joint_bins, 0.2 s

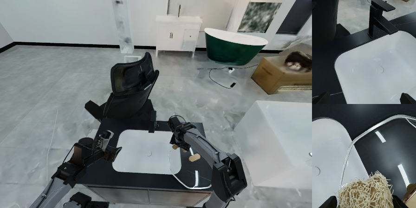R joints 28 99 81 -61 17 51, 334 -185 117, 27 -18 -95, -42 -90 5, 69. L joints -16 45 37 -23 13 7, 268 200 200, 74 -43 -51, -50 -87 0, 91. Camera -72 -36 876, 70 2 -71, 4 -100 1

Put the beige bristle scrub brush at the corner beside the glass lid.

112 135 136 131 124 111 78 128 128 128 128 128 128 254
